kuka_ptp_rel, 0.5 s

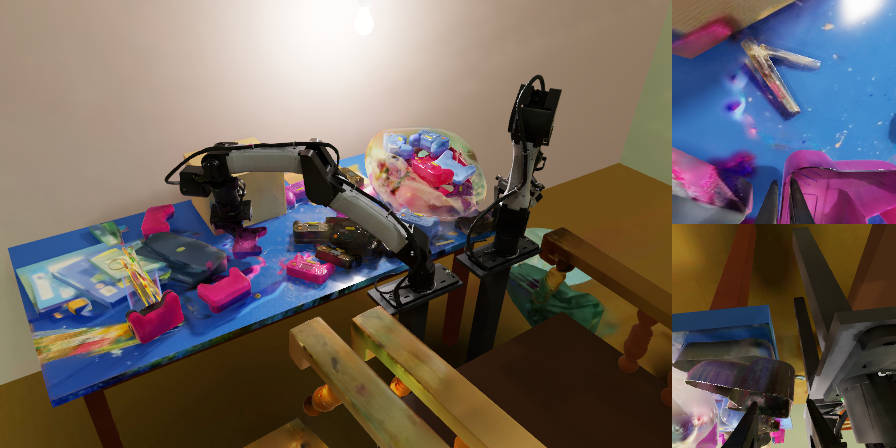R joints -56 84 45 -76 -13 36, 100 -218 60, -4 46 -89, -100 6 7, 31. L joints 47 146 140 -86 16 75, 359 466 67, 17 -19 -97, -46 -88 9, 6. Camera -777 828 864, 72 -42 -55, -50 -86 0

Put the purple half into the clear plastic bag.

R: PTP_REL {A1 -1.33, A2 -8.33, A3 12.21, A4 -15.89, A5 0.78, A6 -1.66}
R: GRIP(31.0)
L: PTP_REL {A1 -1.15, A2 -15.90, A3 -13.81, A4 3.12, A5 1.00, A6 -19.71}
L: GRIP(0.0)
